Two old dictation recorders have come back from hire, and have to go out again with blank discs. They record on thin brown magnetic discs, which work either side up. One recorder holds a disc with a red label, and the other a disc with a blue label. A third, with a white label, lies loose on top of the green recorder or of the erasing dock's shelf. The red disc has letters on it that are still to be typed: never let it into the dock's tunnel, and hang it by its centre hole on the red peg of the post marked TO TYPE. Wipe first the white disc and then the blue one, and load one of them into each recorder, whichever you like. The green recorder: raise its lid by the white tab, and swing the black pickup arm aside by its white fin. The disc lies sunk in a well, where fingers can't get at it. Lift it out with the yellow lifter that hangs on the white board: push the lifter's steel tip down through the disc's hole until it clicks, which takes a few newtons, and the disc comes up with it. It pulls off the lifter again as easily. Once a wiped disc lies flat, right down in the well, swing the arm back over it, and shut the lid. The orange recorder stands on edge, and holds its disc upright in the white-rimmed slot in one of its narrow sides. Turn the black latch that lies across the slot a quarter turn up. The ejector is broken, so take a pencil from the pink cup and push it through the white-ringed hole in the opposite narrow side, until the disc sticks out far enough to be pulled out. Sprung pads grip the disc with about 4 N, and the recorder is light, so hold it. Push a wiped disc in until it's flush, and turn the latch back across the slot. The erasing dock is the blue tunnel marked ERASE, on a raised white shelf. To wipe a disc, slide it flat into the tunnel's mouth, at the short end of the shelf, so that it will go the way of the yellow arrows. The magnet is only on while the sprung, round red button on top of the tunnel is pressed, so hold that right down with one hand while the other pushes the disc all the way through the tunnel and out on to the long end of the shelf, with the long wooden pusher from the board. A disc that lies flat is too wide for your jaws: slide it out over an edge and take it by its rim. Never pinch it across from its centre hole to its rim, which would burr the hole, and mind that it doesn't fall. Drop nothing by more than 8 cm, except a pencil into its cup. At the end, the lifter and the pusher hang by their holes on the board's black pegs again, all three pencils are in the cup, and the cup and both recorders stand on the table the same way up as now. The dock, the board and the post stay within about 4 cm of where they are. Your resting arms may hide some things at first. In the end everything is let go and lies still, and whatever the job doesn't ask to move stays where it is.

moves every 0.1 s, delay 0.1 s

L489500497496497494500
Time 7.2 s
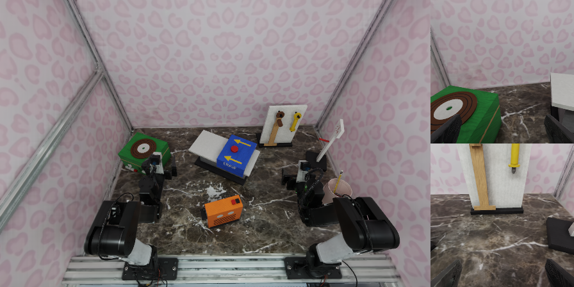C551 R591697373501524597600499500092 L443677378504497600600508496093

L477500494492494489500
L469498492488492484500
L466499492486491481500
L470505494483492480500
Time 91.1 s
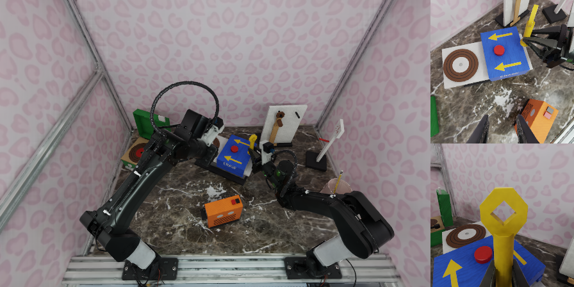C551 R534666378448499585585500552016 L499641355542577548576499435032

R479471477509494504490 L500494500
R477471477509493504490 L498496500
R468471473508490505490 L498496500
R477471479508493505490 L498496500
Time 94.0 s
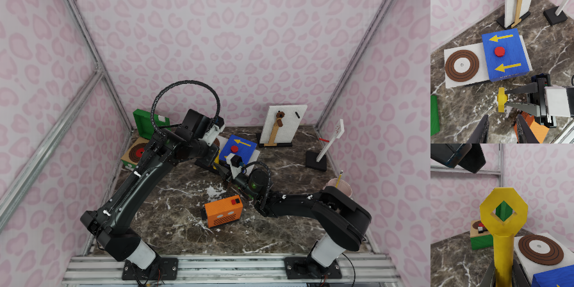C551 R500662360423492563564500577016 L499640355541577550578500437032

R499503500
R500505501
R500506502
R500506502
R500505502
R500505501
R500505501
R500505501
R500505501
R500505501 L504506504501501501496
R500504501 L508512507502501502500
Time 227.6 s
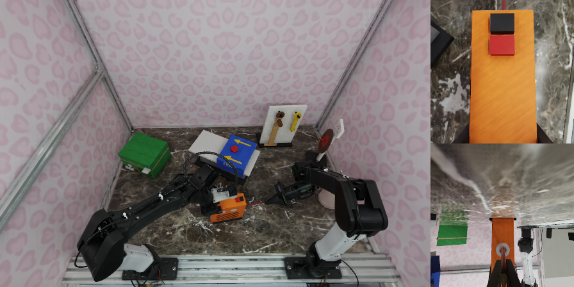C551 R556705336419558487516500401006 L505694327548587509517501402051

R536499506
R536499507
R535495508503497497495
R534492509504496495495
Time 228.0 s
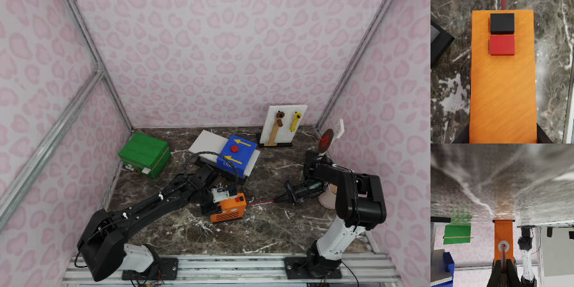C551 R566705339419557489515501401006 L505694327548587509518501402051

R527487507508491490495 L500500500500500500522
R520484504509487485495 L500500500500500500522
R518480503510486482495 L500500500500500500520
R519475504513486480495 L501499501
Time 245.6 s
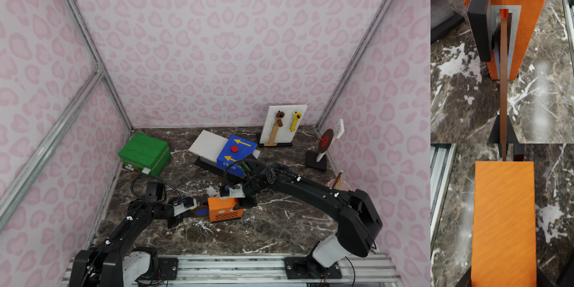C551 R517693330449586492482499598050 L476705322575564515519501402004

R502502499 L481499493499502502497
R502502499 L482498493
R502501500 L482494493
R502501499 L484491493
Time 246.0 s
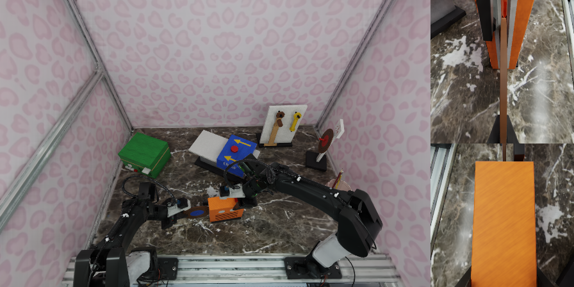C551 R517693330449586492482499598050 L470705321574565515519501402004

R502501500 L487490493
R502501500 L490490492
R502502500 L494493488497502499497
R502502500 L495493488496502498497
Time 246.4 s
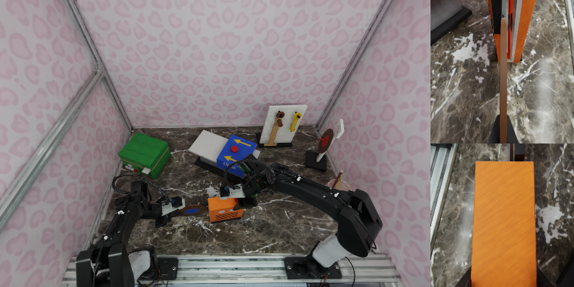C551 R517693329449585492482499598050 L465702322573566518519505402004

R502501500 L495493488496501498497
R502502500 L495493488495501498497
R502502500 L497494489495501498497
R502501500 L499495490495502498497
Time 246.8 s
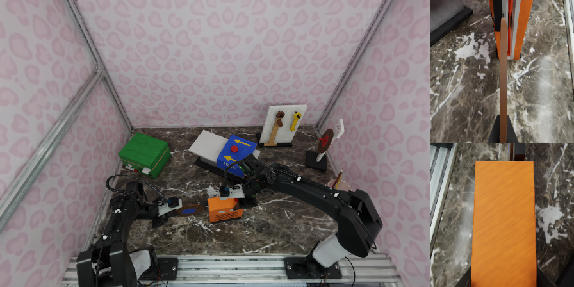C551 R517693329449585492481498598050 L463700322573566518519506402004

R502502500 L501497490495502498497
R502502500 L502498489495501498497
R502502500 L503499489495501498497
R502502500 L503499489495500498497
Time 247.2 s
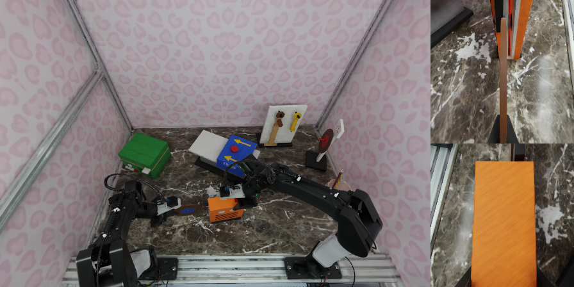C551 R517693329449585492481498598050 L462700322573566518518506402004

R502502500 L503499489495500498497
R502502500 L502499490495500498497
R502502500 L502499492496500498497
R502502500 L502500495
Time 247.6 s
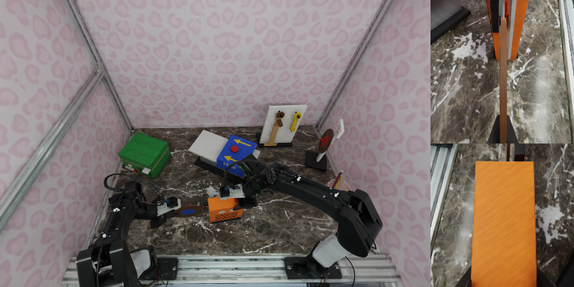C551 R517693329449585491481498598050 L462700320574566515518502402004

R502501500 L502500497
R502501500
R502501500
R502501500
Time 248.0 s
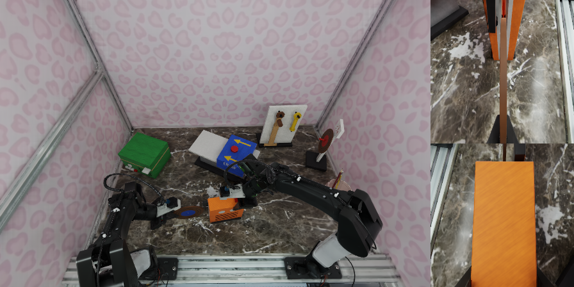C551 R517693329449585491481498598050 L463700319574566514518501402004

R502501500
R502501500500500499523 L492496499
R502501500500500499523 L483491498
R501501500500500499520 L480489506497493497497
R493493500499500504500 L483488514495489495497
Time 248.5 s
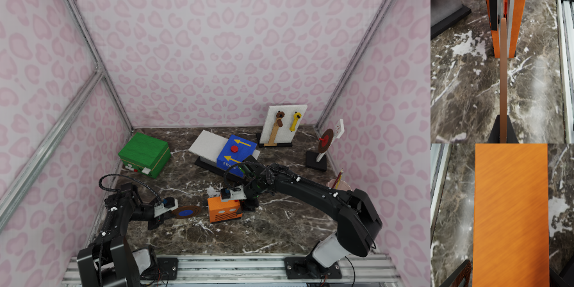C551 R521696329456589492481500598072 L458698320574565517523500403004

R488488502499500507500 L494489519492486492497
R488487502499500508500 L501489523489483489497
R495477504499500507500 L508488527488481487497
R503468506500501507500 L513486531487480485497
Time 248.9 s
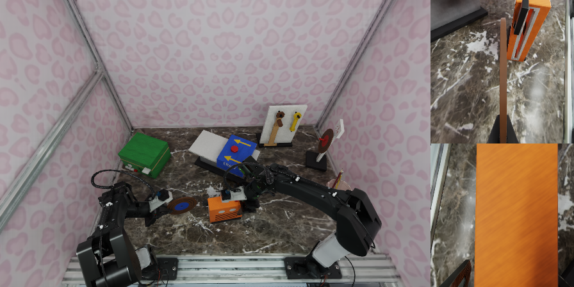C551 R521696329455589491481500598072 L457696324576562522534491406004

R510462506500501505500 L519484533487481484497
R516461501500500503500 L523482533486481483497
R512469496 L526479532485481482497
R507480493 L528478530484482481497
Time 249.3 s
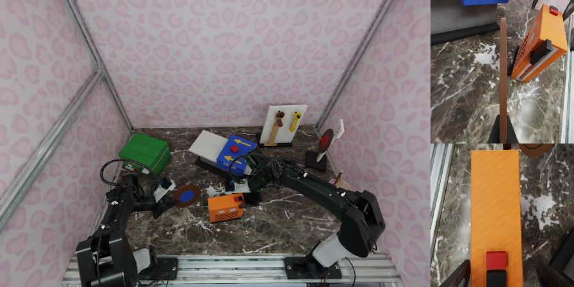C551 R524686333451587494484498599072 L465692332580553526547471416004

R504490492 L530477529483482480497
R502493494 L531475529483483480497
R501492495 L533472529484483481497
R500492496 L534468529484483481497
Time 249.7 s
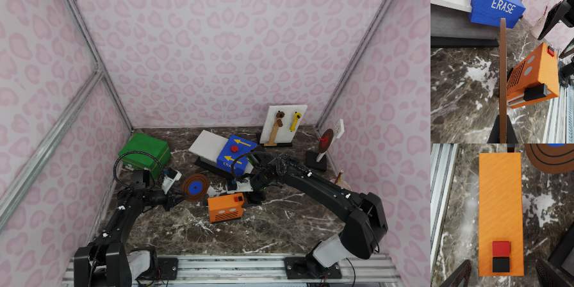C551 R525685331452587492483500599072 L475687336585544528550447432004

R499492498 L535467529485482481497
R499494499 L535467530486481482497
R499496500 L522475528492483487497
R500492501498506504500 L522473529493482486497
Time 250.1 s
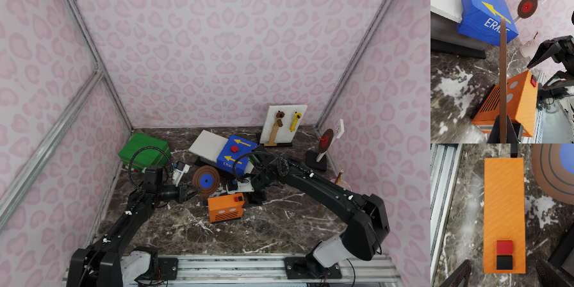C551 R525683331451587491482500598072 L488680339589536528546427449004

R500487502496513508500 L525471529493481485497
R500489502496513507500 L521474525497485488497
R500490501494516509500 L523472526496483486497
R499494500491518509500 L525472529495481484497
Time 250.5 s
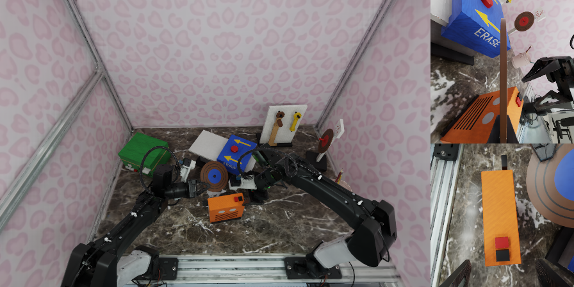C551 R525677331443582496492499600072 L495676342589531534542417463004

R501494501489522511505 L534470528494480481497
R499491502489523513505 L536467528493479478497
R499489503489524514505 L534464530494476476497
R498490504488524514500 L532460531494475475497
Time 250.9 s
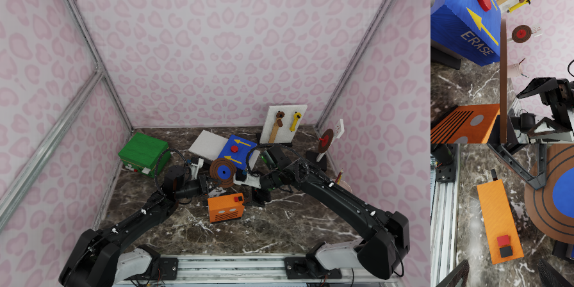C551 R527674330434575502512508599077 L509674344589525539535408481004

R498491506487524514500 L529457530496475474497
R498492507487523515500 L527454531497476473497
R498492508487523515500 L523450530500477474497
R499492509487523515500 L520449528501479474497
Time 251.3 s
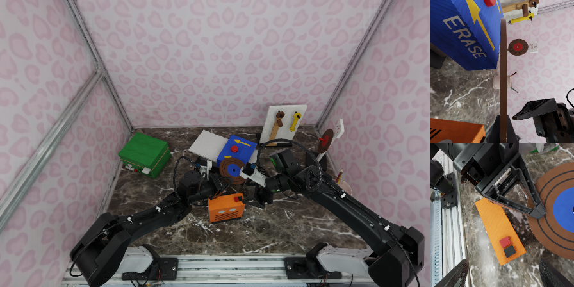C551 R527671330427568508529520593078 L519673346585521548526403496004

R499490510487523516506 L515451525503481476497
R500490512487523516506 L511455522503483478497
R500490512487522517505 L507459519504486481497
R500490513487522517500 L505461517505488483497
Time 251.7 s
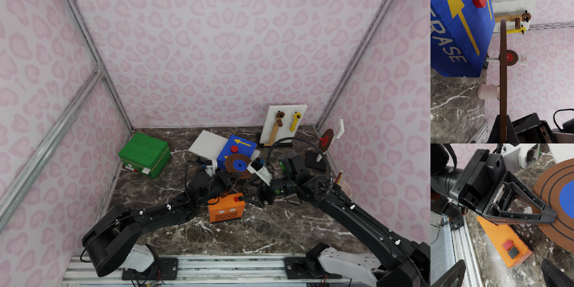C551 R529667331421558517544536582084 L525669349581513557514401504004

R501490514487522518500 L502464515506490486497
R502489516487521518500 L500466513506491488497
R502488517488521519500 L499468511507493489497
R502488518488521519500 L499469510507493490497
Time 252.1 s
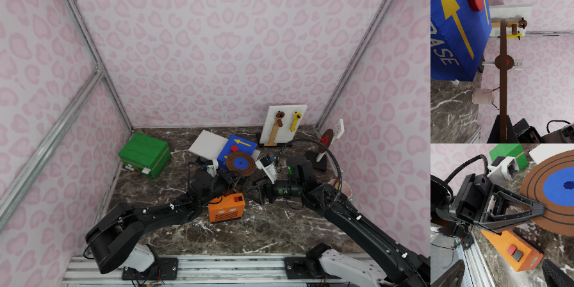C551 R530664333416547527552556564086 L526668351579511560509401506004

R503488518488520520506 L500469510507494490497
R504488521488521520506 L500469509507494490497
R505488523488521520500 L499472508507495491497
R506488524489521521500 L499479506506497493497
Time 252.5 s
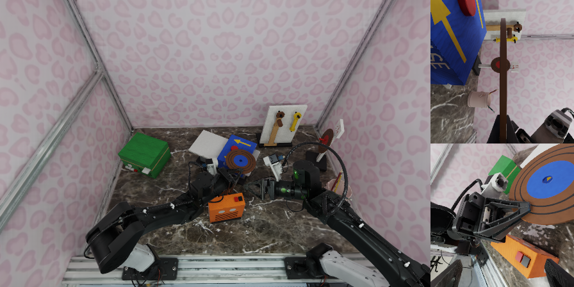C551 R531661335414537535550573547091 L526663352577506563505400503004

R508487525489521521500 L499486503504498495497
R509487526490521522500 L500491501503499497497
R509486526490521522500 L500494500
R510487527491520523500 L501497499
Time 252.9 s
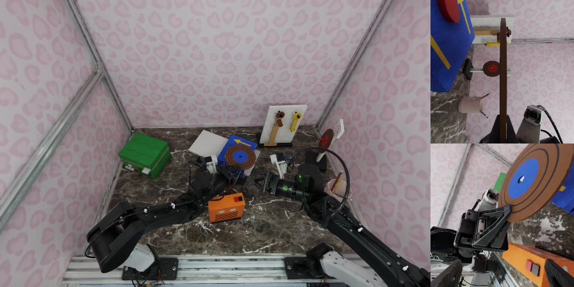C551 R533659339415526545542586528091 L526660353576500565501400500004

R511486527491520524500 L501500499
R513486527491520525500
R512485526492519524500
R512485525494518522500
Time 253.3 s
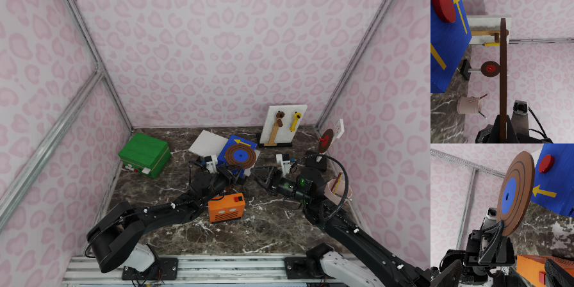C551 R535658343417517554529595513091 L526659353576500565500400499004

R511487522495516519500
R510492518497513514500
R509495517498511512500
R509496517498511512500 L500502500
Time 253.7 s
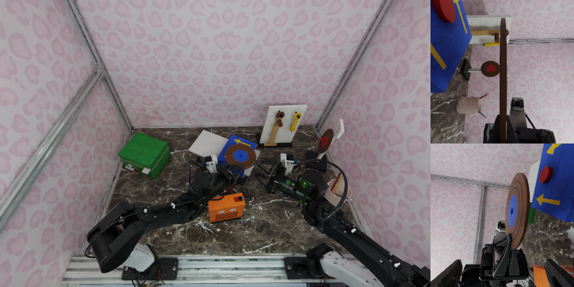C551 R536654347421508561514599505091 L526659353576500565500400499004

R510498518497512513500
R511497517496512514500
R510497515498510511500
R508497512500508508500
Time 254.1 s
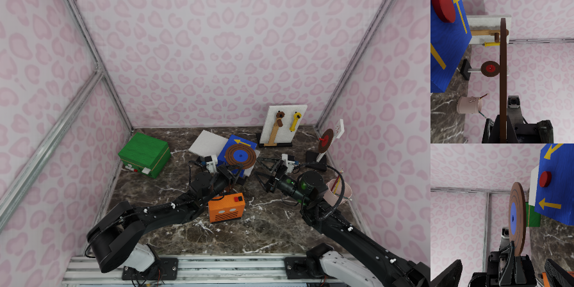C551 R538654349424504565504600499091 L526659353576500565500400499004

R507498510501507505500
R507500508501507503500
R507502508501506503500
R506502508501506502500
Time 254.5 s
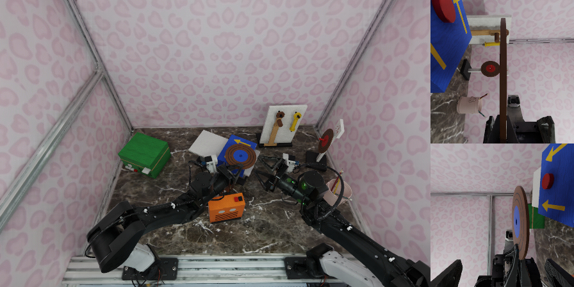C551 R538653350426502567501600499091 L526659353576500565500400499004

R505501507501505502500
R503498505501504501500
R502497502
hold
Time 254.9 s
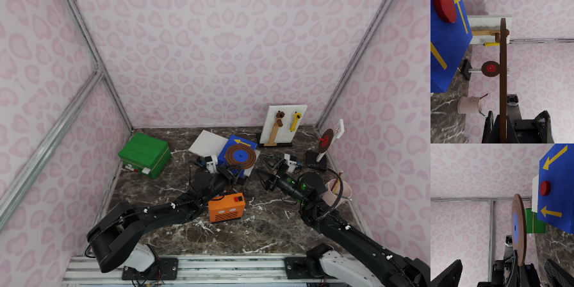C551 R539654352429501570500600499091 L526660353576500565501400499004

hold
hold
R499501499
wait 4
R494508501500499500460
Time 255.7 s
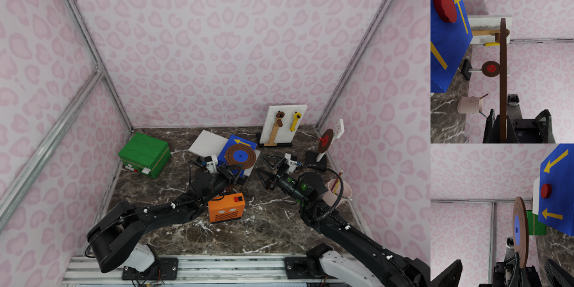C551 R540653352430500571500600499091 L526660353576500565501400499004

R489514502501498500460
R488516503501499501472
R489511504502499501484
R491501505504500502488
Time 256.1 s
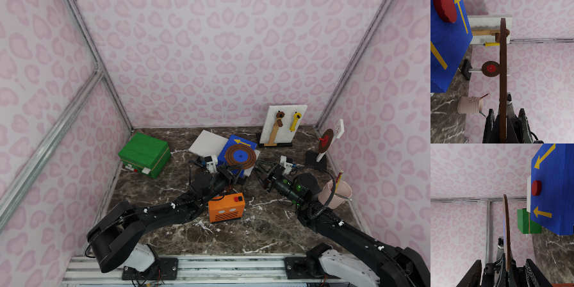C551 R537660353428503570501600496040 L526660353576500565501400499004

R492497505504501502500
R492498504503501502500
R494498503503501502500
R495498505
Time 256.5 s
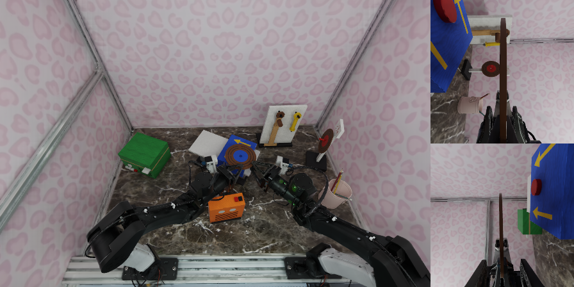C551 R535661354428501570500600498037 L526660353576500565501400499004

R494498505
R493497506
R493495505
R495493504
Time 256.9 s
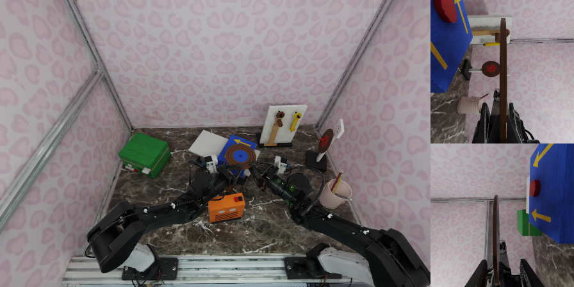C551 R534663356429501570500600498037 L526660353576500565501400499004

R496490503
R497489502503500502500
R497489502
R496490502
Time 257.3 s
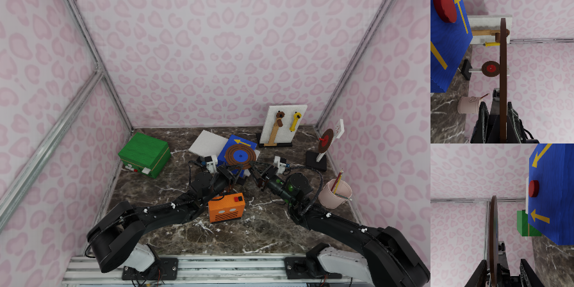C551 R533663356429501570500600499037 L526660353576500565501400499004

R497491502
R498493502501500501464
R499496501501500500464
R500499501500500500487
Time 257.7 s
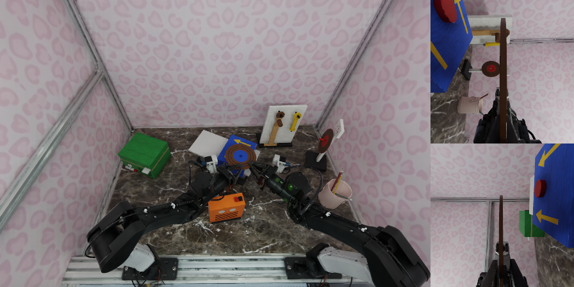C551 R533660356429499570499600500003 L526660353576500565501400499004

R500500500
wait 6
L500500500500500499527
L500500500500500499527
L500500500500500500519
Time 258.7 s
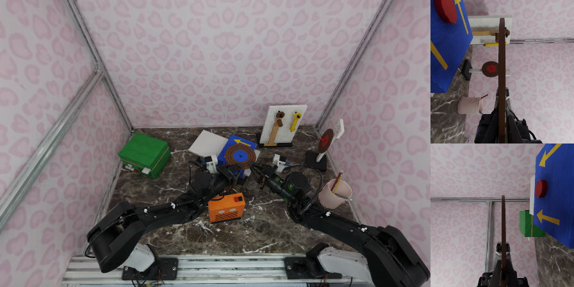C551 R532661357429500570499600500003 L526659354576500565500400499028

hold
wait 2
L491502494
L483502487
L477502483
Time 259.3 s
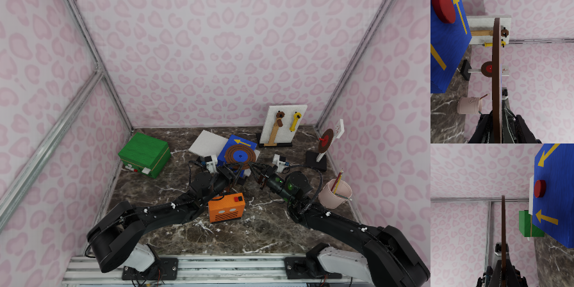C551 R532661357429500570499600500003 L525660353576500565501400499029

L476499482
R513503507502499500498 L482498486
R525508514503499500498 L487503490
R533512518504498500498 L490505492
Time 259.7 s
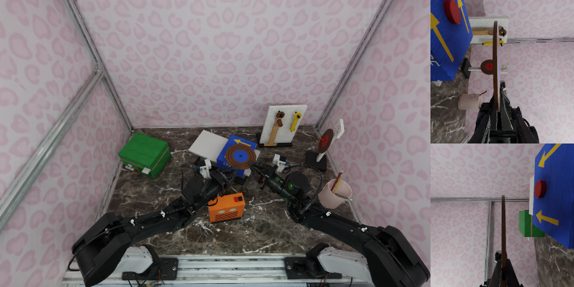C551 R536660359430498571499600501003 L519658347576498565499400498029

R534518513503495499498 L491506494
R532519505503491499498 L491505494
R530515501504490500498 L492504495
R530514495504489500498 L494504496
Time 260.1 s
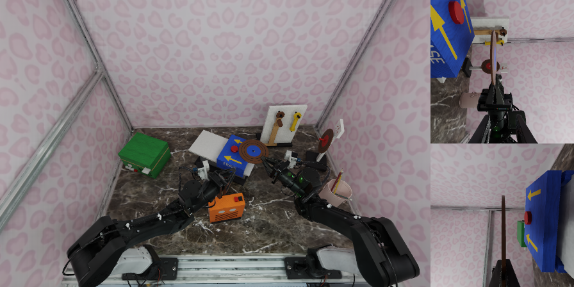C551 R550665367432497573499600503003 L518659346576499565500400498029

R530514490503488500498 L495504498
R530513488503488500498 L495504498
R527519485501486500498 L495504498
R523526483499484499498 L495503498
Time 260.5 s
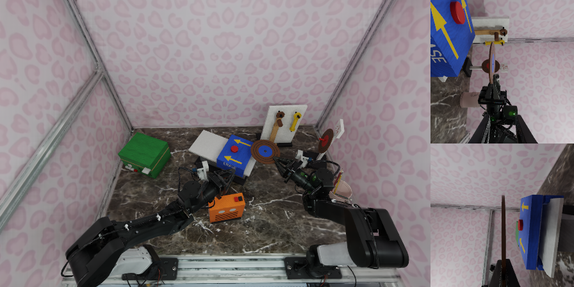C551 R562668368429495570499600506003 L518659346576499565500400498029

R520528482498484499498 L496502499
R509520482498486499498 L498502500
R499519485499487499498 L499502500
R493519488499488499498 L500502500
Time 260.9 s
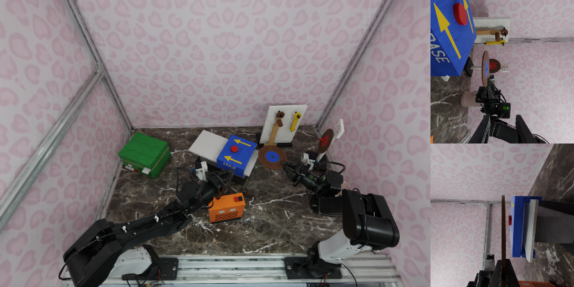C551 R569675366423496563498600504003 L516659345576500565501400499029

R494524492497490499498
R495521495497492499498
R497515496499494498498
R498513497500495498498
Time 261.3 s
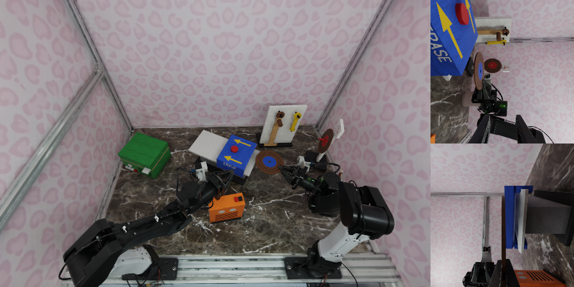C551 R568681365417498556498600500003 L516660345576500565501400499029

R498513497500495498498
R498515497499495499498
R499515497499496499498
R499513497499496499498
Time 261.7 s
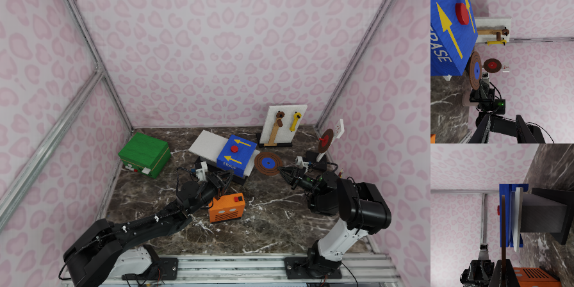C551 R567684365416499554499600500003 L516660345576500565501400499029

R499509497500497499498
R499506497
R500506497
R500506497
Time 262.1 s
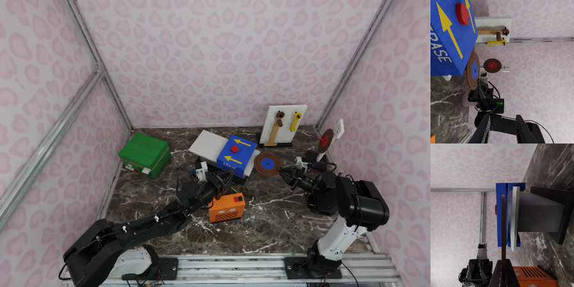C551 R567684365415499553500600501003 L516660345576500565501400499029

R500507497
R500506497
R500503498
R500501498
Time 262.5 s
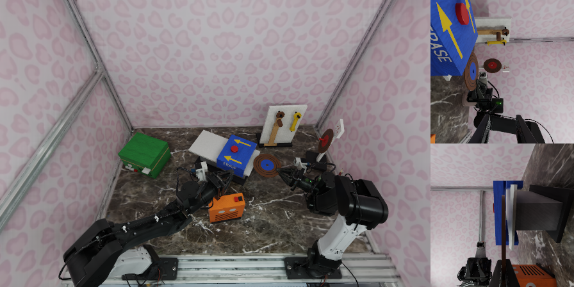C551 R567685364414500552500600500003 L516660345576500565501400499029

hold
hold
hold
hold
hold
L500500500
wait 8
R494504503
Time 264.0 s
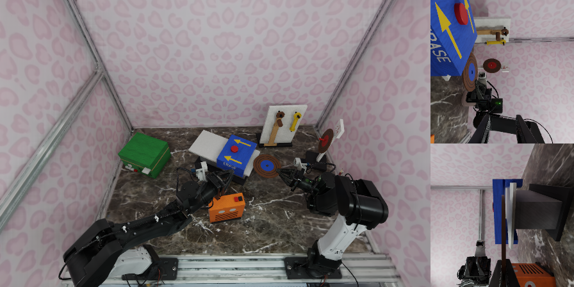C551 R567686364414500551500600500003 L516660345576500565501400499029

R488507506
R484508509
R481507511
R482502514
R484499516503502499498
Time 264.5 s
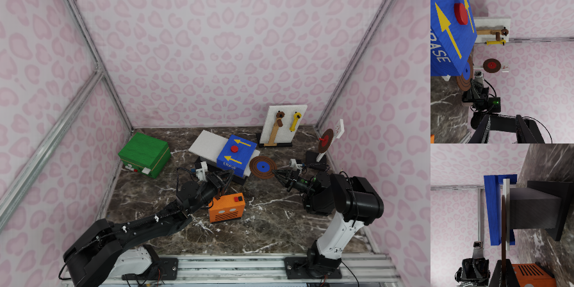C551 R562688365413501550500600498003 L516660345576500565501400499029

R484499516502502499498
R484500516
R483502516
R483503515
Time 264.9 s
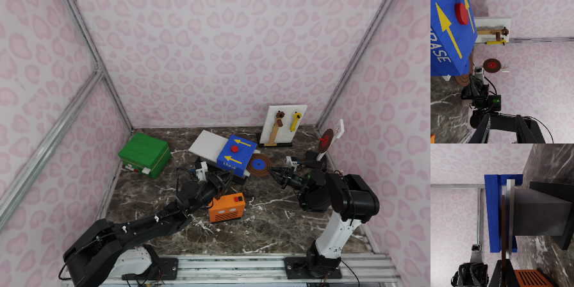C551 R556688368413500550500600500003 L516660345576500565501400499029

R483503515
R483502515
R488502513
R493502511
